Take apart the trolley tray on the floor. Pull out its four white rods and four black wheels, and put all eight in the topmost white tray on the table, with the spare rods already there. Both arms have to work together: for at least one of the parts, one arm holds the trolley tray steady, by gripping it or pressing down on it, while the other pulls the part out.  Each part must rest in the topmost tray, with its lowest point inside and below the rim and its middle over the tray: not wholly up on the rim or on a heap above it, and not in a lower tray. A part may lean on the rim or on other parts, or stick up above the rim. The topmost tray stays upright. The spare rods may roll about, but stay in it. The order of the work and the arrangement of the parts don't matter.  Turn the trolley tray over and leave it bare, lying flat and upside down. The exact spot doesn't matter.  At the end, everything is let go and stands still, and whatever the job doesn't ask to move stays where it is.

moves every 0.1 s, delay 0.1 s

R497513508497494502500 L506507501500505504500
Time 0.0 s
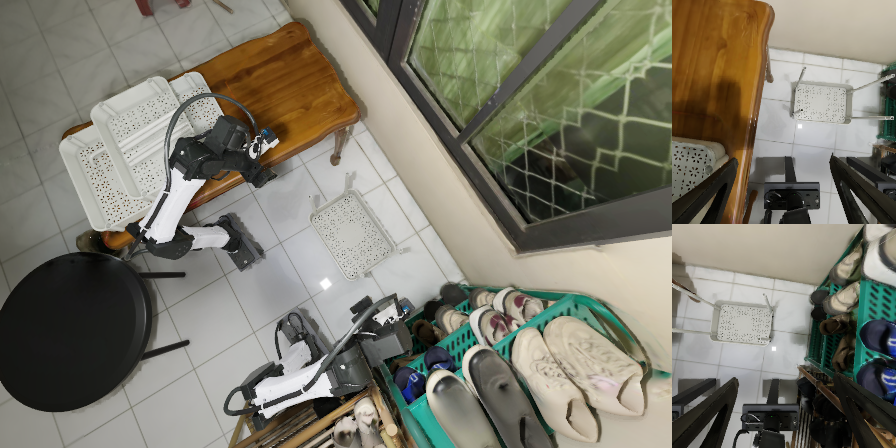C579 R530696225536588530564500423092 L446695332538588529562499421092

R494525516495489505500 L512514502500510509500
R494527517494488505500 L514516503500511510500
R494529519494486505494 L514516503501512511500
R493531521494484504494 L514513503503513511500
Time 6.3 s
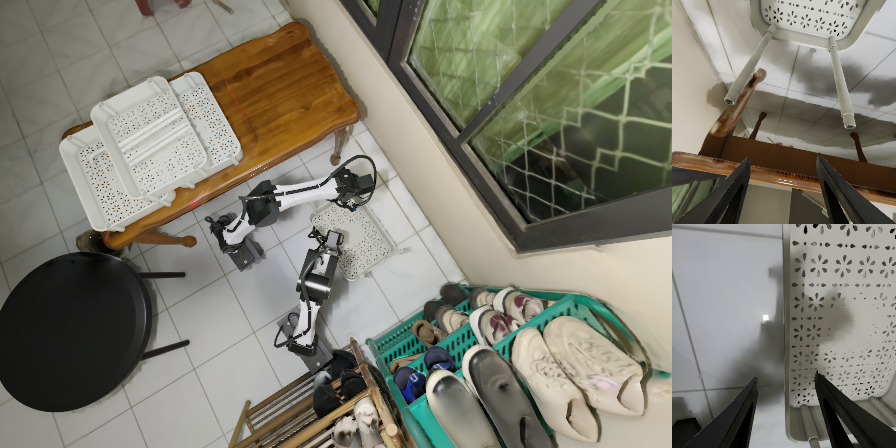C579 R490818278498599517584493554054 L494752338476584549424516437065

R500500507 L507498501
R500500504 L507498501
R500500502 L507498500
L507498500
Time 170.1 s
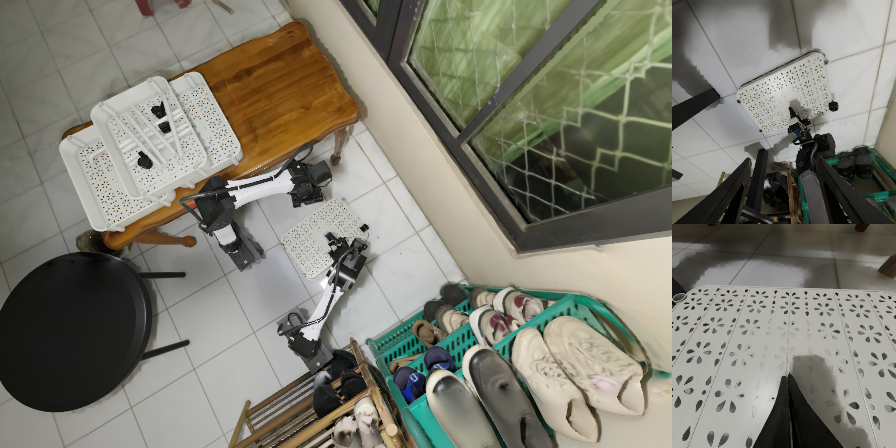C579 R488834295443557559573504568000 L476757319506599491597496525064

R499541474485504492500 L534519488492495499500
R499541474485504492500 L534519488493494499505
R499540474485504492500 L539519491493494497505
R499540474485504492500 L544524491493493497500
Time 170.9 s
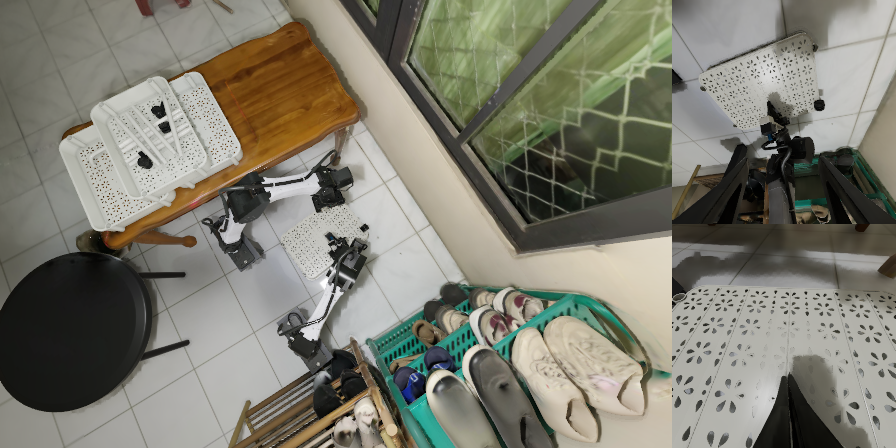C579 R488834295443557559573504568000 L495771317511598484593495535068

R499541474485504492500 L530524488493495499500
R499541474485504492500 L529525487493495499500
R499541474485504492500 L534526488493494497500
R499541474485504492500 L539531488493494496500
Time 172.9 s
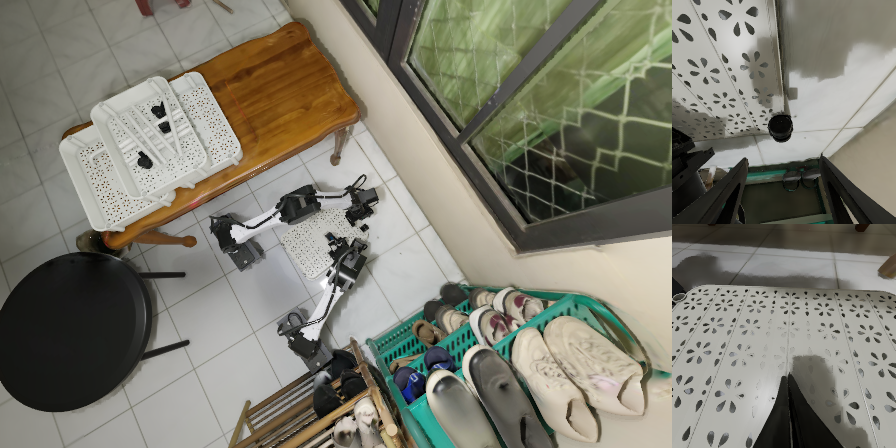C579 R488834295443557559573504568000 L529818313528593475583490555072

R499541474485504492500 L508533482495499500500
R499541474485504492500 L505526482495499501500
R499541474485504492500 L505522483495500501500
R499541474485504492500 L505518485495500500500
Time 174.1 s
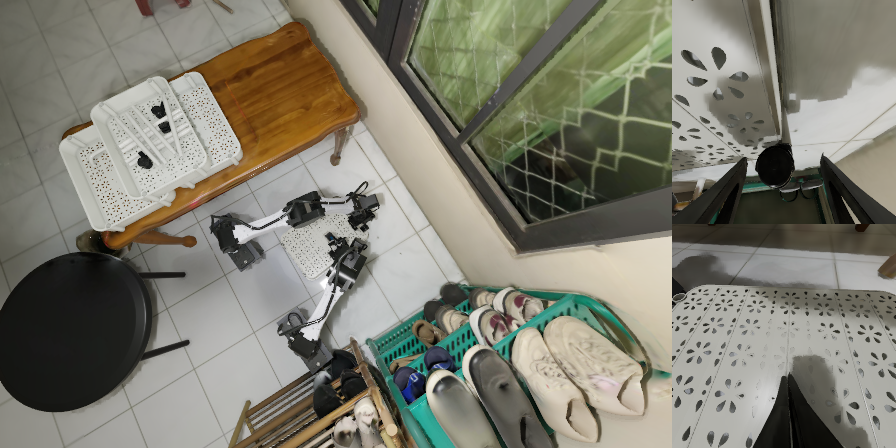C579 R488834295443557559573504568000 L532830311529592475582489556072

R499540474485504492500 L499510485496501501500
R499541474485504492500 L499510485496501501500
R499541474485504492500 L499510485496501501500
R499541474485504492500 L499510485496501501500
R499540474485504492500 L499510485496501501500
R499540474485504492500 L499510485496501501500
R499541474485504492500 L499510485496501501500
R499541474485504492500 L499509487496501501500
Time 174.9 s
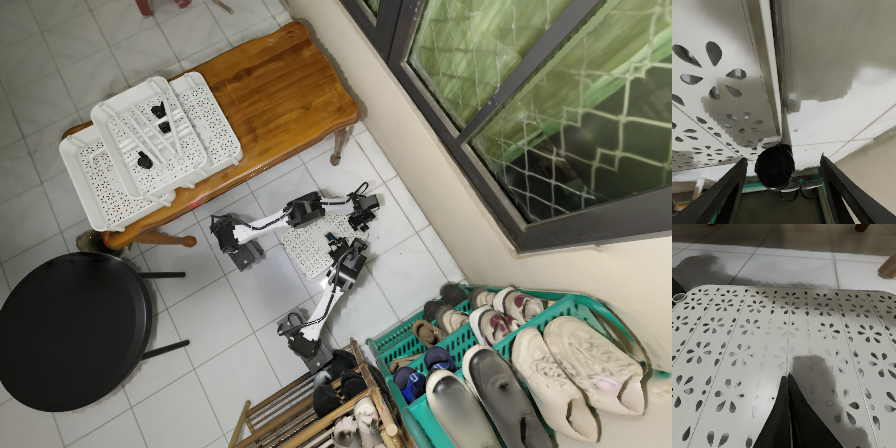C579 R488834295443557559573504568000 L532832309529592473582490556072

R499541474485504492500 L500505492
R499541474485504492500 L501501497
R499540474485504492500 L501498500
R499541474485504492500
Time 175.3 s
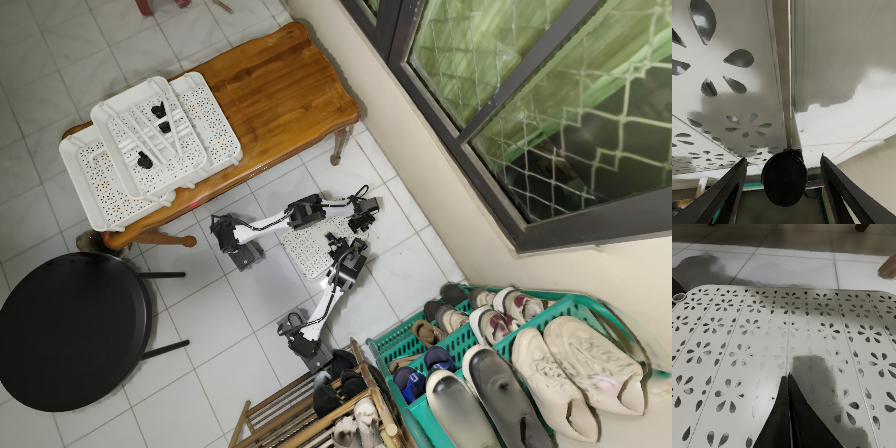C579 R488834295443557559573504568000 L532833307529591471583492555072

R499541474485504492500
R499541474485504492500
R499540474485504492500 L500499501500499501460
R499541474485504492500 L500499502500499501460
R499541474485504492500 L507490503500499498460
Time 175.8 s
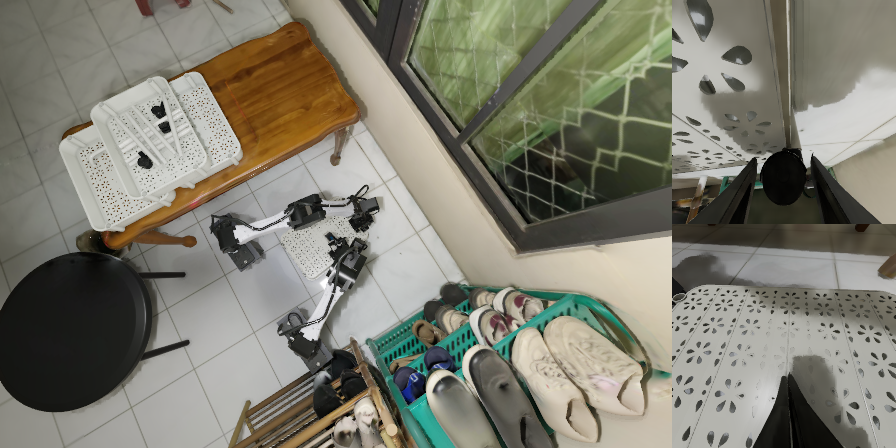C579 R488834295443557559573504568000 L532833307529591471583492556034

R499540474485504492500 L511483502500500497466
R499541474485504492500 L515469502499500496467
R499541474485504492500 L521455502499500494467
R499540474485504492500 L523449502500500493467
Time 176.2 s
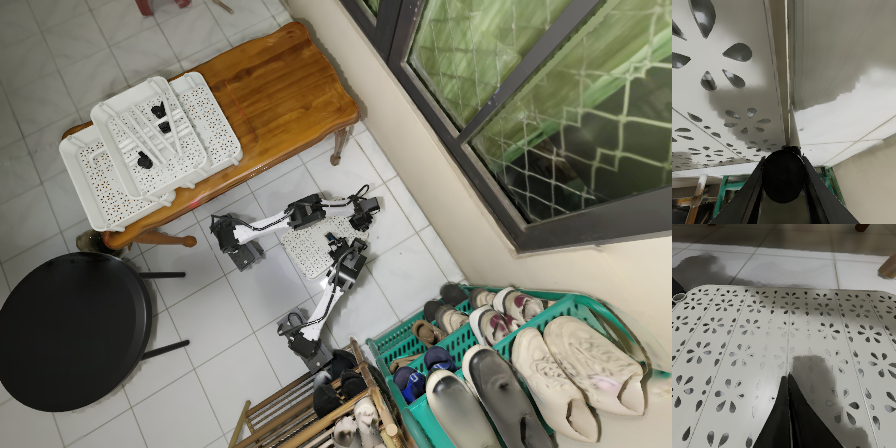C579 R488834295443557559573504568000 L532832307528591471583492556034

R499534478487503493500 L517437506501501494490
R499528482490503494500 L511427510502502494490
R499522486492502496500 L504427514504503495490
R499522486492502496500 L501444513504503496490
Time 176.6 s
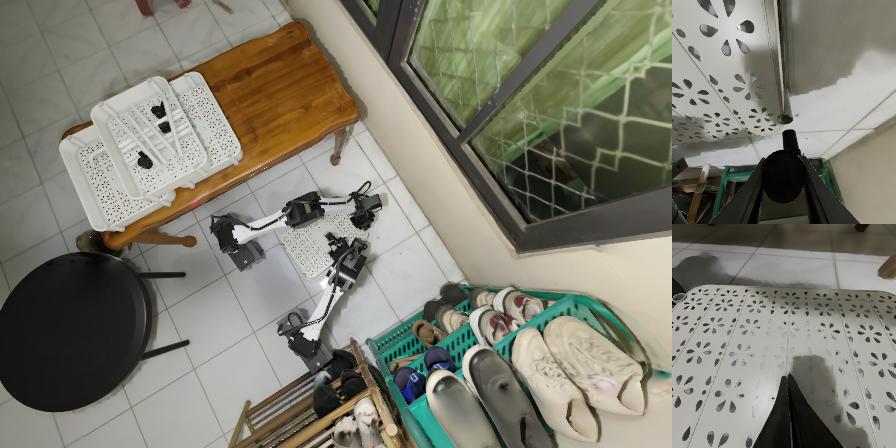C579 R488834295443557559573504568000 L534818307529591471583491555034

R499516490494501497500 L491454514504504498490
R499509494496501498500 L479459518505504501490
R499503498499500500500 L473456522507504502490
R499502498 L483457524507503499490
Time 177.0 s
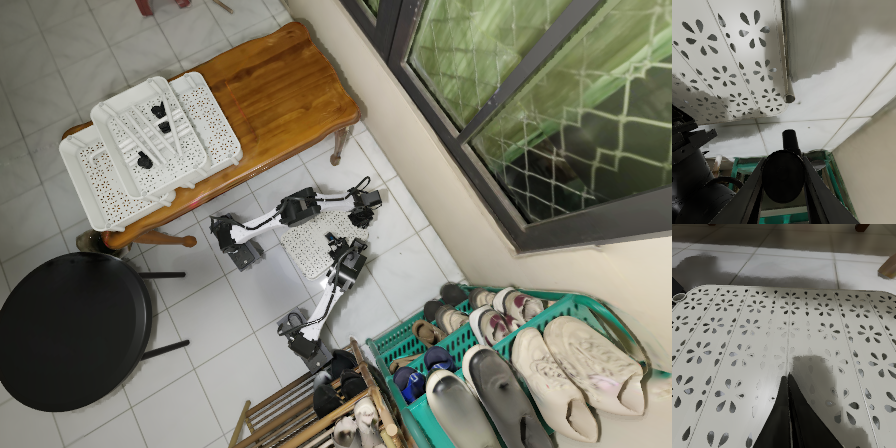C579 R488834295443557559573504568000 L527810308524592470586495552033

R500499497 L484454524508504498490
R501494496 L478455523508505499490
R502490495 L471455523508505500490
R501489496 L478460522508504499490
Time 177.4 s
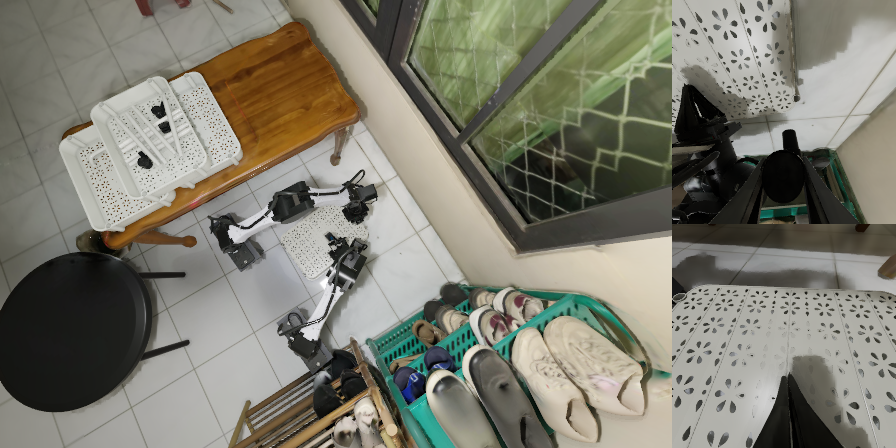C579 R487834294443558558573504568000 L520800311521594472588494548033

R506469496500500499520 L470454523509505500490
R511450495501500499520 L458449523510506501490
R516433497503500498533 L449442525511507501490
R520428500505500498521 L448437528512508499490
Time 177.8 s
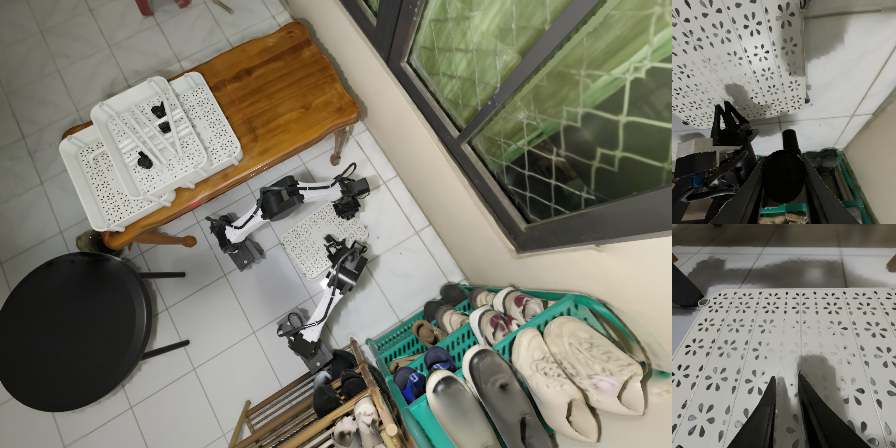C579 R488824290442560556573508568030 L508789315516595475590496543033

R516435498505500498530 L447438527513509499490
R512443495505499499521 L445442525513509499490
R506463495504499500509 L450450522512508499490
R503477498504499500500 L456457520511507499490
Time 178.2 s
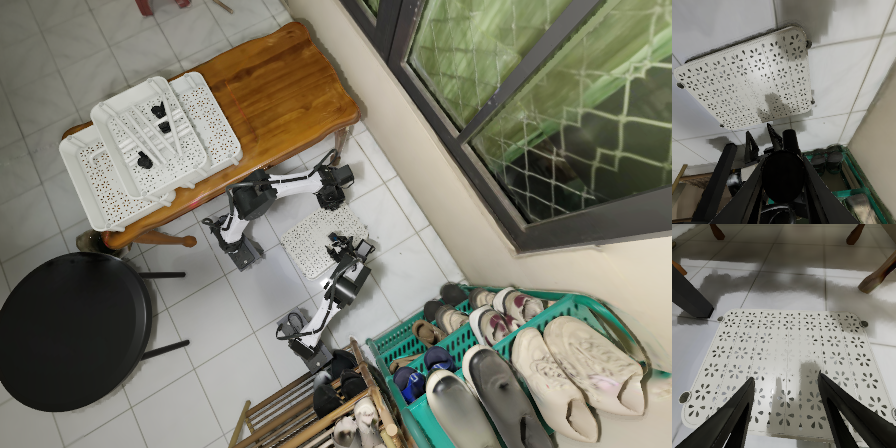C579 R493807289444560557574504567060 L492771321516597482593492537033

R499487499 L460462518511506499490
R497489498 L469472513509505499490
R498489499 L469472513509504499490
R498489499 L466470514509504499490
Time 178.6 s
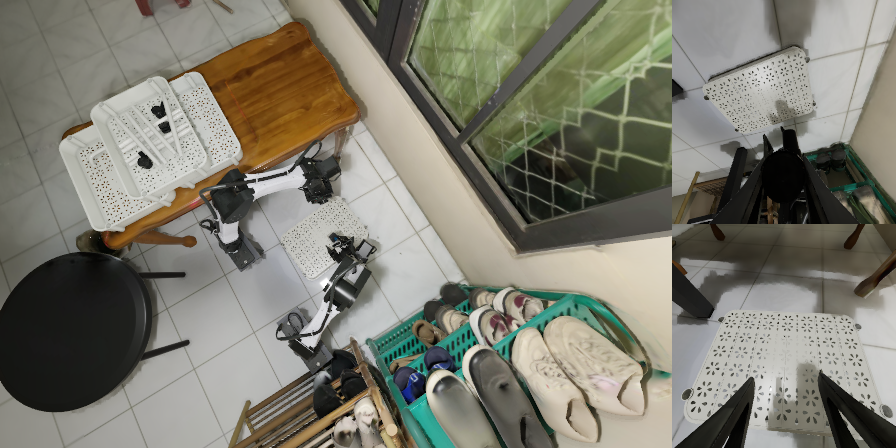C579 R493807289444560557573504568060 L484762324517598488594488532033

R498489500 L460465515510503498490
R499488500 L469469515510503498490
R499489500 L468470513511503498490
R499489500 L465472512511503499490
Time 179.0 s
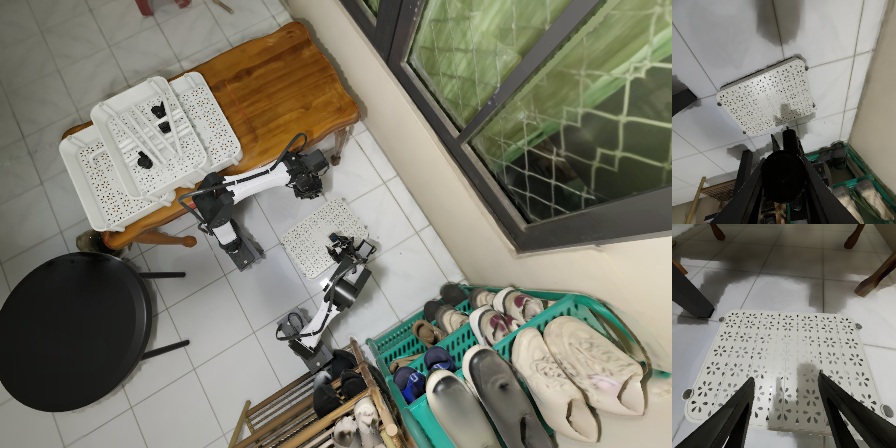C579 R493807289444560557573504568060 L476753326519598493594484529033

R499488500 L460468514512502499490
R499488500 L468472513511502498490
R499488500 L467473512512502499490
R499488500 L463474511512502500490
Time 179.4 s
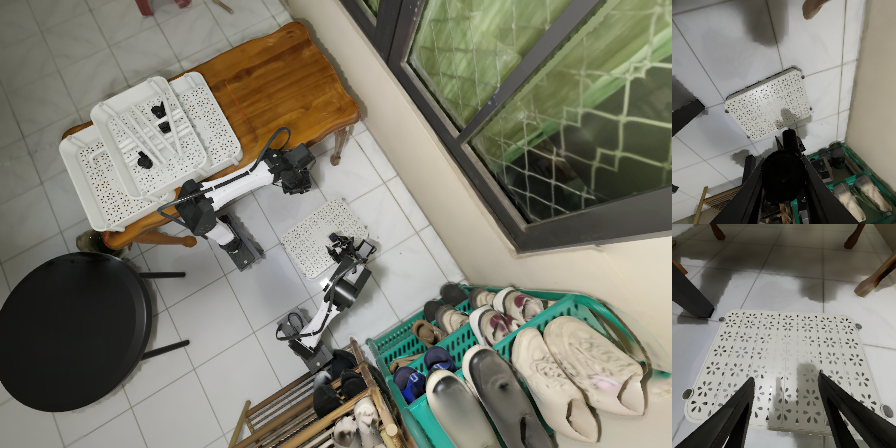C579 R493807289444560557573504568060 L467744329523597501594478527033

R499489500 L458471513513501500490
R500490501 L466475512512501499490
R500493501 L466476511512501500490
R500494500 L462477510513501501490
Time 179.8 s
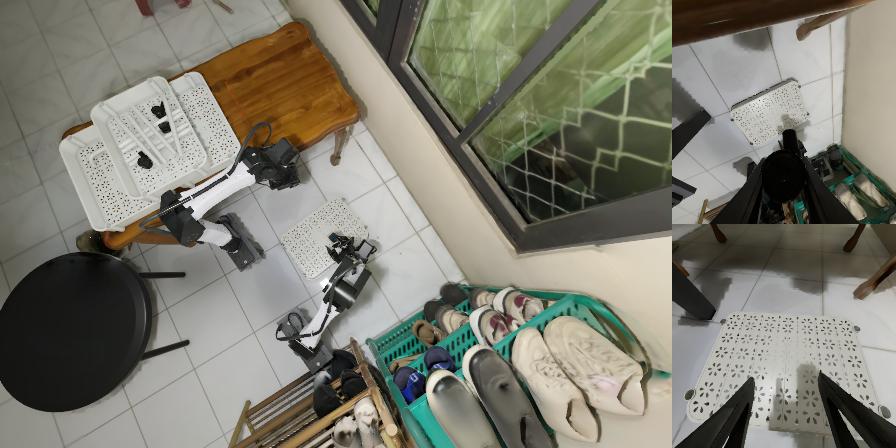C579 R493805289444559558573503568060 L459735332526596511593473524033

R500495500 L457473511515500501490
R500495500 L465477509513500501490
R500495500 L465478509513500502490
R500495500 L462480510514499503490
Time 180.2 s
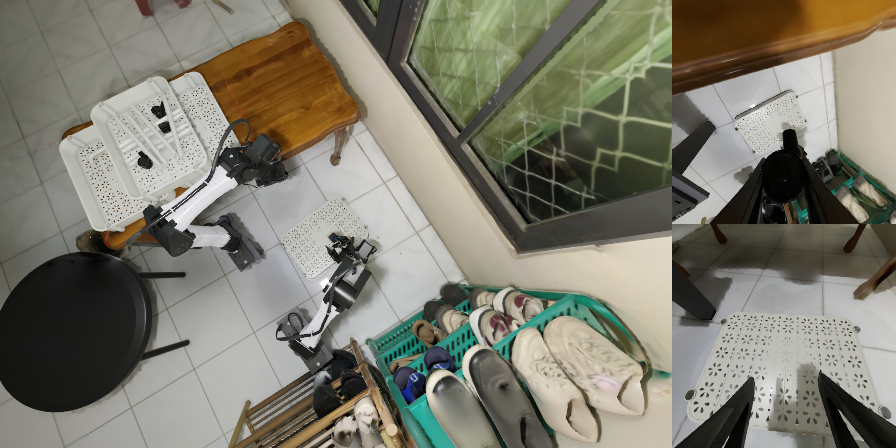C579 R493805289444559558573503568060 L450727335528594522592467522033

R500495500 L457476511516498503490
R500496501 L464480508514498503490
R500497501 L463481507514497504490
L460481508514496505490
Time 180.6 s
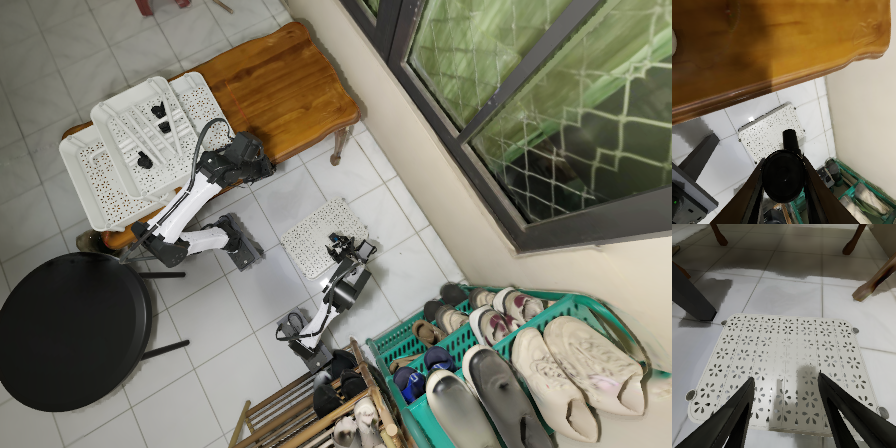C579 R493804289443558558573503568060 L441719338529589535591463520033

L454478509516495506490
L463482506513496506490
L463483506513496507490
L460482507514495508490
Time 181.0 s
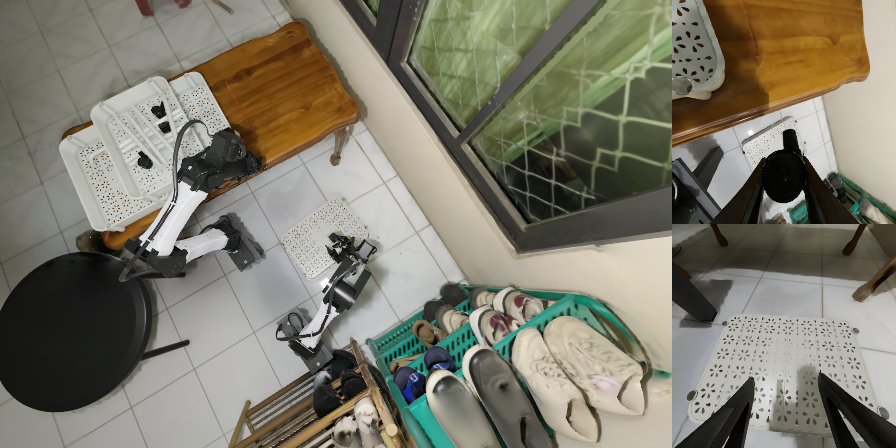C579 R493804289443558558573503568060 L431713341525585547590462520033

L454477508516493509490
L464482505513495508490
L464483505512494509490
L460481507513492511490
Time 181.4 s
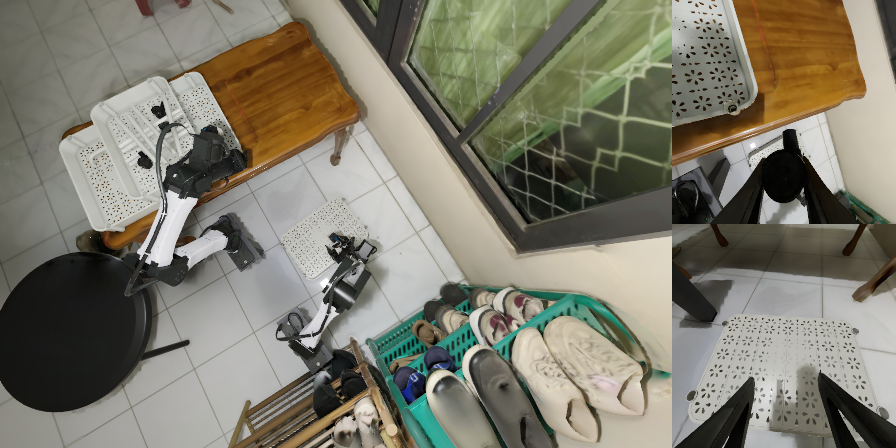C579 R493804289443558558573503568060 L421707342518580558591464521033

L454477508515491512490
L450475507515490513490
L448477507513489515490
L451479506511489516490
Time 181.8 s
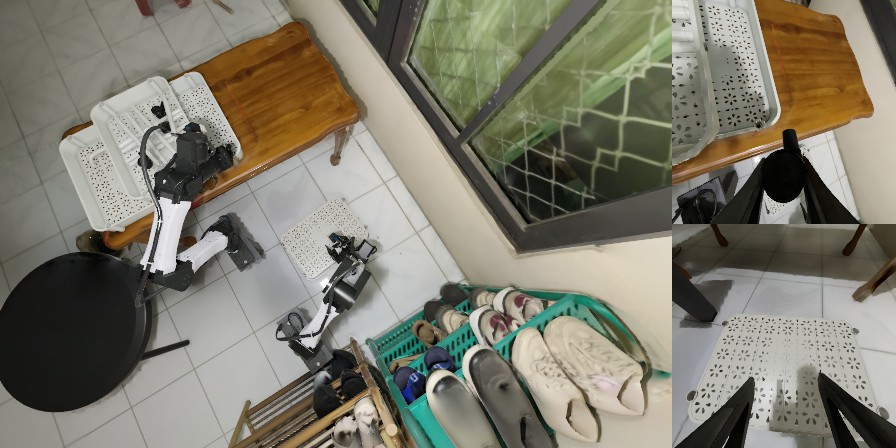C579 R493804289443558558573503568060 L408702345505574568591469527033

L450482506508489517490
L448484505507489518490
L449484505506489518490
L449490504502489518490
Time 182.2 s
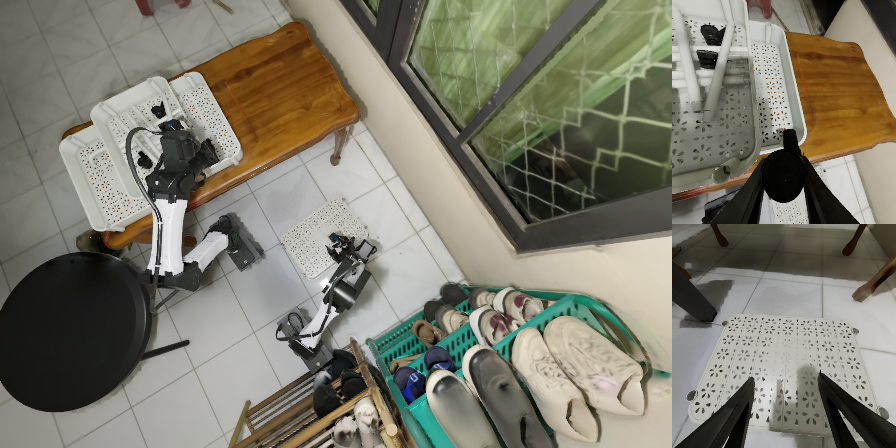C579 R493804289443558558573503568060 L394699348487569571591480536033

L448495503499489518490
L448498502498489518490
L450505500496490517490
L452513497494490516490
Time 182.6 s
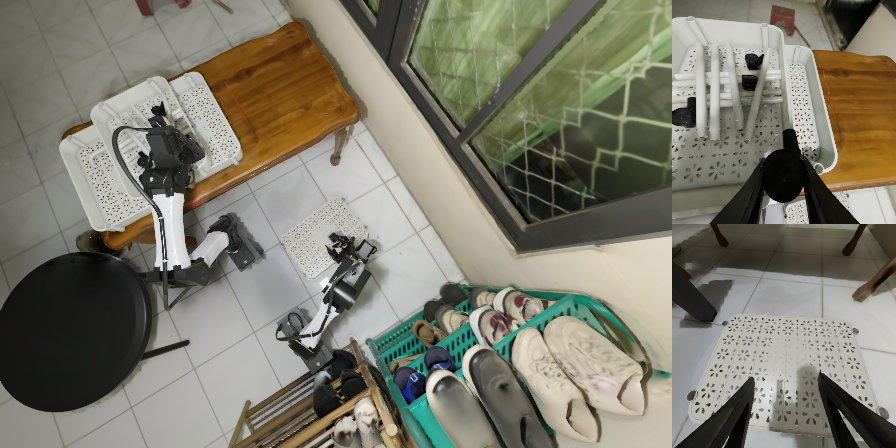C579 R493804289443558558573503568060 L380699351470567568588492547033

L458518494493491514490
L468525493493493512490
L476528492495495510490
L483528491496496507490
